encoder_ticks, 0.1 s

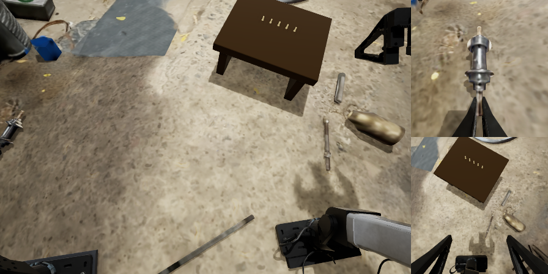R joints -12 76 98 -83 -5 -11, 277 -354 511, 50 -1 -87, -1 -100 1, 95. L joints 52 158 90 -5 43 65, 378 614 26, 67 -24 -70, -33 -94 1, 10. Camera 58 -2 745, 38 -12 -92, -14 -99 7
1909,2913,3165,1107,1987,1927,95,2645,3840,3072,1989,2534,2783,10

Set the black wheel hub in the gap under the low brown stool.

1909,2913,3165,1107,1987,1927,95,2639,3786,3035,1981,2527,2776,0
